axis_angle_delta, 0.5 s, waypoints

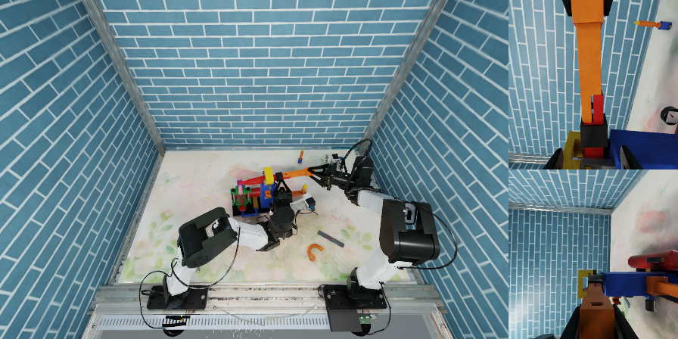R 397 -186 222, 40 91 -10, 2 -12 -99, 24. L 340 -69 207, 100 -6 2, 2 -13 -99, 47. Camera -123 35 861, 64 0 -77, 0 -100 -1

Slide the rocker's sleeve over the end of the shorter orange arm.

right position: 0.0 0.0 -0.2; rotation: 0.52 0.32 0.79 0.1; gripper: 0.0
left position: 3.9 -0.3 -0.1; rotation: 0.64 0.64 -0.43 0.2; gripper: 4.8
